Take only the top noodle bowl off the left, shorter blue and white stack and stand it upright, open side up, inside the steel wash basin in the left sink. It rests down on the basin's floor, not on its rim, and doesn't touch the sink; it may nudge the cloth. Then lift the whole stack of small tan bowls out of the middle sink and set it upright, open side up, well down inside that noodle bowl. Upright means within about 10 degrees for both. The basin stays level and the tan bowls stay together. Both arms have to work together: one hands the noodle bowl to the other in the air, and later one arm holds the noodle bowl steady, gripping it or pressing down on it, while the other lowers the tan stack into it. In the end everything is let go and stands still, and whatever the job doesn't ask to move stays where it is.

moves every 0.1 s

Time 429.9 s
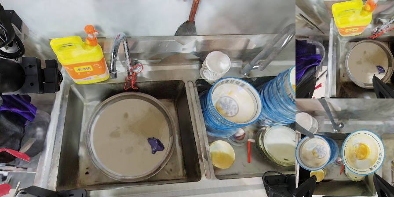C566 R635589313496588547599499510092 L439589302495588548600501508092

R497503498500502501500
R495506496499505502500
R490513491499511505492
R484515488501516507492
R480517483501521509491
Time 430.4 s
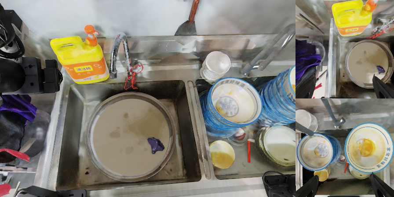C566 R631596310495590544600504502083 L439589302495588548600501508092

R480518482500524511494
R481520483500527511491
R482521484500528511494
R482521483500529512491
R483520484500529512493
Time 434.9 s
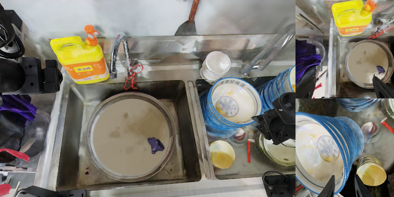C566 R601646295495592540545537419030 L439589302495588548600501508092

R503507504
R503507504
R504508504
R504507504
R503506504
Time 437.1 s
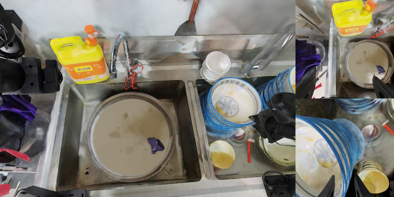C566 R602651297497591540546537419030 L439589302495588548600501508092

R500499500500500500469
R500499500500500500469
R499499500501500501491
R499498501501501501493
R499498501501501501493
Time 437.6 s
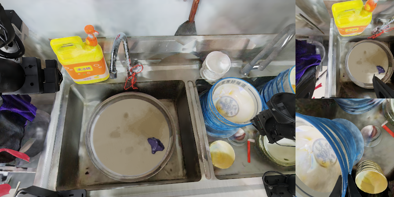C566 R602651297498592540548536420008 L439589302495588548600501508092

R499498501501501501493
R499498501
R499498501
R496491505503501503493
R494484510505501504493
R490471516509501506493
R486458522512501508493
R485457523512502508493
R484444523513502509493 L504502497499500499500
R484432524514502510493 L508505494499499497500
R483435525515502511493 L508505494499499498491
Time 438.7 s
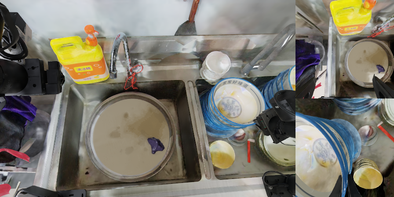C566 R603646296499593537549533419008 L441590301496589546600501507090

R482430524516502512492 L515508488498497495491
R483425521515502511493 L522509481498496492495
R483431521515502512493 L517506484499495493492
R479430517515502512493 L519506482499494491493
R477429510514502512493 L524510479498493490500
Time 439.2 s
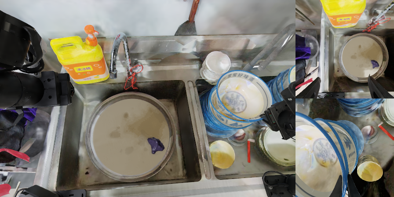C566 R602635296498593538548534419006 L448595295500591542600496508077

R477434510514502511493 L520509482498494491500
R470435505514502512495 L521509483498492490492
R469440498511502510500 L524510481498492489492
R474450498509503509500 L521508484499493490500
R469454498509501510500 L520507485499493490492
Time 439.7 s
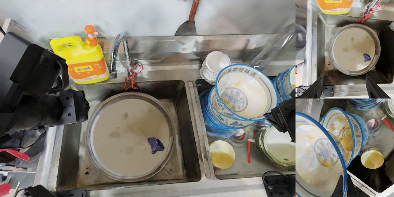C566 R594622292493591540548538421005 L458601288507593537598487513067

R466457493508498508496 L522508484499493489493
R466459492508497508496 L522508483498493490500
R459464495508494509496 L522509483497493490492
R456469496508492508496 L523509483497492489492
R455474495507490506496 L523510483497493490500
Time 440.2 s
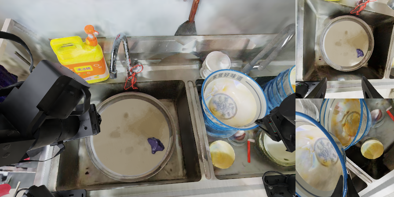C566 R581618285489592538559537428005 L467606281514593534596479518055

R453480497507489506496 L522509483497493490492
R450482500507489507496 L521508484497493490493
R447484501507487508496 L521508484497493490500
R457481501506490508496 L515505488498493491500
R457482500506488507496 L514506489498494492492
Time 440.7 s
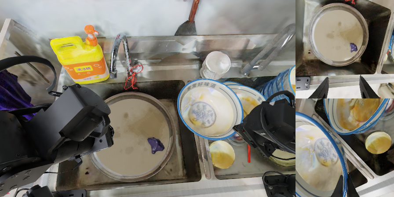C566 R567623282485593535570534437005 L475611275521593531593471523046

R453483499505487507496 L515507489498494492492
R444485498505484508496 L517509488497495492500
R454481498505487508496 L513506491498495494500
R456485496504488508496 L510508495499496495500
R454489496504490507496 L510511499499496495500
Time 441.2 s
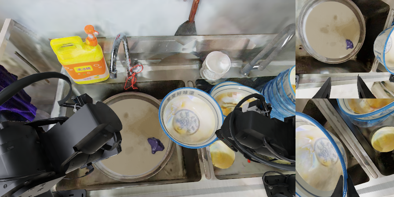C566 R555629279482593531579532448005 L480616272526592529590466527041

R450492497504490508496 L508513500499497497500
R452494495503491507496 L507512501499498497500
R457491495503492508496 L506511502
R459488497504493508496 L505511502
R461485498504494509496 L504509502
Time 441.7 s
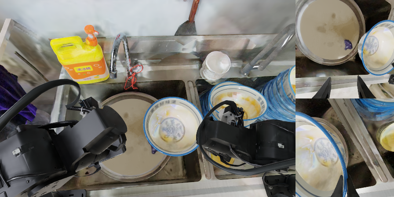C566 R545638277483595528585528456005 L483621272528591529589464528041

R464482499504495509496 L503508502
R466480499504496510496 L503507502
R467478499504497510496 L502506502
R468477500503497510496 L502505502
R468477500503497510496 L502504502
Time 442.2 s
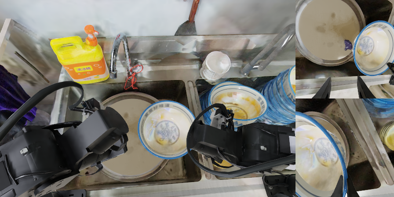C566 R542641276483595527587527459005 L483623273528591529589464528041

R469477500503497510496 L503504503
R469477500504497510496 L503504503
R470476499504497511496 L502504502
R472474500504498511496 L501503501
R474473500504498511496 L501502501
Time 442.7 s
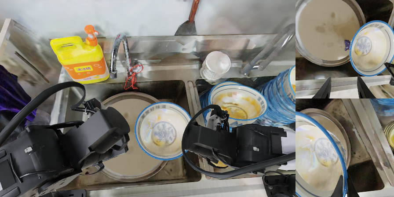C566 R539643276482595527588527460005 L483624273528592529589464528041

R476473501503498510496 L501502501
R476473501503498510496 L502502501
R476473501503499510496 L502501502
R476473501503499510496 L502501502
R476473501503499510496 L501501502
R476473501504499510496 L501501501
R476473501504499510496 L502501501
R476473501503499510496 L502501501
R476473501503499510496 L501501502
R476473501504499510496 L501501502
R476472501504499510496 L502501502
R500500500500500500496 L500500500500500500500
hold
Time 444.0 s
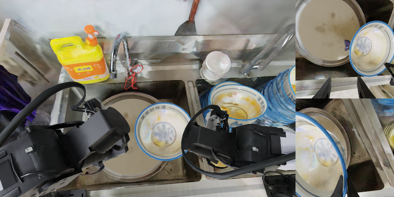C566 R540644275483595526588526461005 L483624273528592529589464528041

hold
R494493500
R491488501502500504496
R490487502502500505496
R491488503502500505496
R491488503502500505496
R491488503502500505496
R491488502502500505496
R491488502502500505496
R491488502502500504496
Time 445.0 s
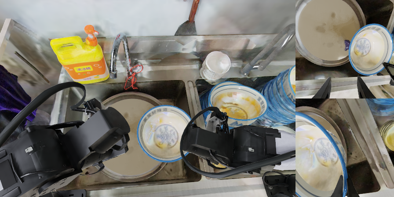C566 R541646275486596525589523461005 L483624273528592529589464528041

R492488503502500504496
R492488503502500504496
R492488503502500504496
R492488503502500504496
R492488503502500504496
R492488502502500504496
R492488502502500504496
R492488503502500504496
R492488503502500504496
R492488503502500504496
R492488503502501504496
R492488503502501504496
R494492502501500503496
R499498500500500501496
R501501500500500500496
R501500500
R500500499
R500500499
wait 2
R502503499499500499496 L503506501
R504506498499500498496 L506511502500500499500
R504506498 L510521505499500497500
R504506498 L513528506498500496500
R503506498 L515533505497500497500
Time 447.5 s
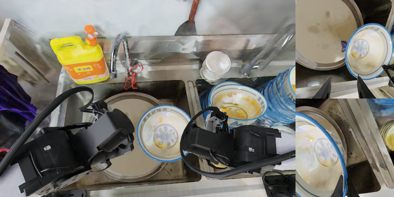C566 R541646275486596525589524461005 L488631275532590530587460527041

R504506498 L514534506496499497500
R503506498 L514534506496498496500
R504506498 L513533506497498496500
R504506498 L507523503497499498500
R503506498 L506520503497499499500
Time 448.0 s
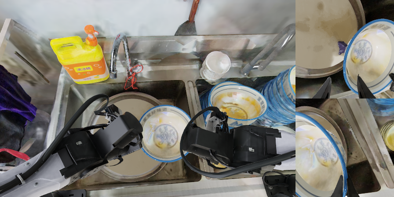C566 R541646275486596525589524461005 L494643278537589528585456528041

R503506498 L508517505498498497500
R504506498 L508519505498498498500
R503506499 L503515502497498499500
R504506498 L503512502498499499495
R504506498 L503510503499499499495
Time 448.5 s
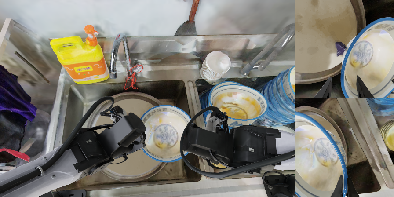C566 R541646275486596525589524461005 L497649279539588527584454529037

R503506498 L503510503
R503506498 L502510503
R504506498 L502508503
R504506498 L502508503
R503506498 L502509503
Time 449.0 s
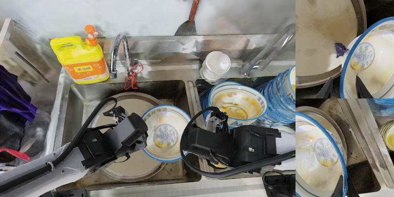C566 R541646275486596525589524461005 L498652280539588527584454529036

R503506498 L501507503
R504506498 L500505501
R503506498 L499503501
R504506499 L500502501
R503506499 L499502501
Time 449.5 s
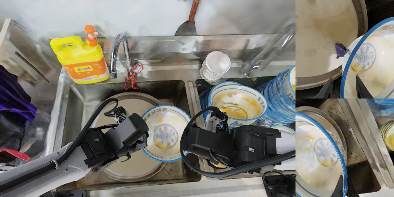C566 R541646275486596525589524461005 L499653280539588527584454529036

R503506498 L500501502
R504506498 L500502501
R503506498 L500502501
R504506498 L500501502
R504506498 L500502501
R504506498 L500501502
R504506498 L500501502
R504506498 L500501502
R503506499 L500501502
R502504499 L500501502
R501503499
R501503499
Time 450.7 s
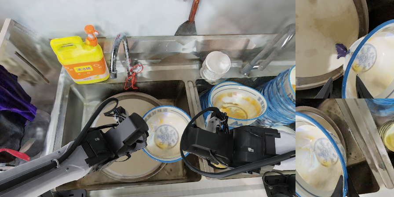C566 R542647275487596524589522461005 L498654280539588527584454530036

R501503499
R501503499
R501503499
R501503499
R501503499
R501503499
R501502499
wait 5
L501499500500500499464
L501499500500500499464
L500500500500500500488
hold
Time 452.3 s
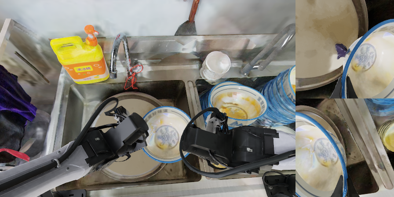C566 R542647274487596524589522461005 L498654280539588526585455527006

L500499500499497499500
L500499500498496499500
L500499501498496499496
L500499501499496498496
R500500500500500500528 L500499501499496498496
R500500500500500500528 L500499500498496499496
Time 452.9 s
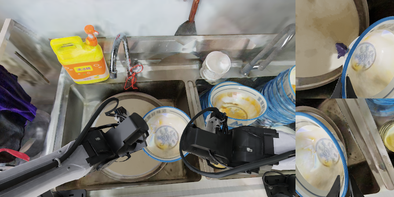C566 R542647275486596525589523461022 L498655280538589525585456529005

R501500499499500499518 L500497501499496499496
R502501498 L503491503501498496497
R502501498 L507487505503499494497
R502501498 L507486505503499494497
R502501498 L508486504503499494497
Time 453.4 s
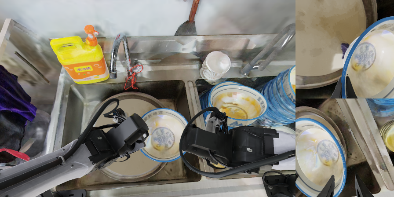C566 R541647275486596525589523461031 L496657279534591523586460532005

R502501498 L508486504503499494497
R502501498 L502488506504499495497
R502501498 L495490508504500496497
R502492496 L482494512504500498497
R502484494 L474494515505501498497
R500483494 L481490512506503497497
R501482497499501502500 L482487512507504496497
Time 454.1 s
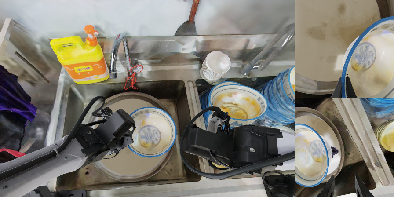C566 R543644274490596524590520460031 L484663282527594523587466537005

R505482500499503502500 L482487514508505496497
R505483501499504502500 L482487514508505496497
R513476506497509501500 L480491515508505497497
R521470510496513500500 L479494514507506497497
R519470511496513502500 L483493513507506496497
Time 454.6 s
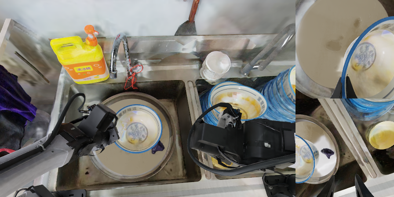C566 R549637275496597522587515453031 L470666286522594525588470537005

R520470514496515502500 L488499511507507496497
R525473513494516500500 L494504510507507495497
R525476513495515500500 L498505509506507494497
R527480514495515501500 L498514506503506495497
R531484514494516500500 L499522502501506495497
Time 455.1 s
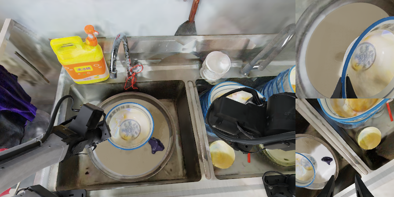C566 R561628281504598517577508437031 L463673290523593529588468534005

R530488513495515500500 L501521500501505495497
R530490513495515500506 L503518499501505495497
R533490513494516500506 L505515501501505495497
R532492513495515499500 L507512503502504494497
R533492513495515499500 L508510501501504494497
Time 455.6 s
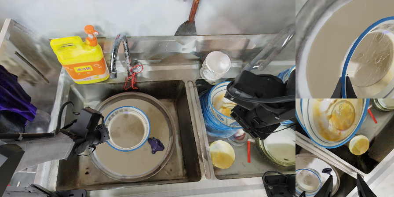C566 R575625287512599509562500422037 L460683290522593529589469533005

R535492513494515499500 L509508500501504494497
R532492512495514499500 L510506500501504494497
R529495512496511500500 L511506500501504494497
R527498510497509501500 L511506500501503494497
R527500509497507501500 L510505500501503494497
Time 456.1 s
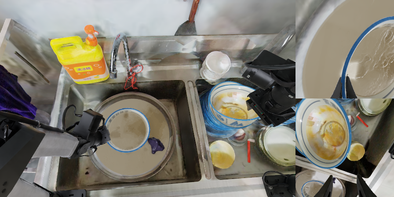C566 R587624294516599502546495411037 L460689290522593529589469532005

R524504505497503500500 L510504499501503494497
R520509501496501499500 L510503500501503494497
R518512499496499499500 L509503498500503495497
R515512498497499500500 L507503496499503496497
R513510499 L506503496499502497497
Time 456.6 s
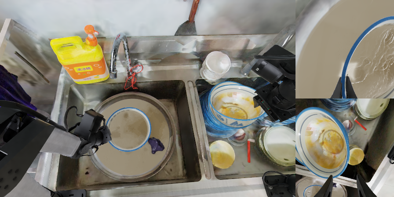C566 R593625297517599500543493410037 L462690292525592530589466531005

R511507498 L505503495499502497497
R511508498 L504504495499502497497
R511509498 L504505494498502498497
R512509498 L503506493498502498497
R510508497 L503505492498502498497
